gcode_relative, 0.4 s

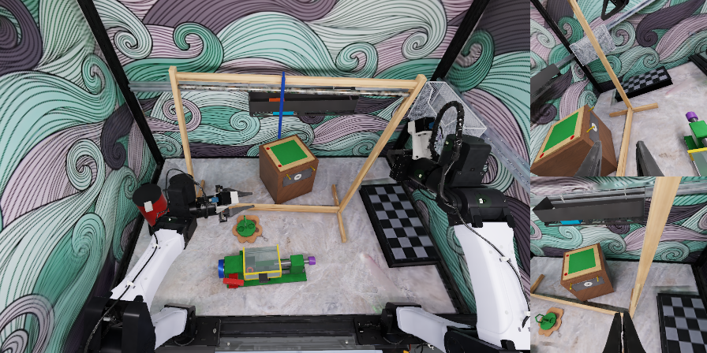R 339 -269 428, 90 21 -38, 18 -98 -12, 0. L 279 112 304, 23 -97 -9, -87 -16 -47, 30. Camera -128 68 888, 65 0 -76, -1 -100 0

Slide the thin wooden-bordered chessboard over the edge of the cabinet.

T1 G91 G1 X9.4 Y35.3 Z-25.1 A-3.0 B7.3 C8.0 S0.0
T2 G91 G1 X-0.6 Y-0.2 Z0.7 A-0.1 B0.0 C-0.3 S29.3
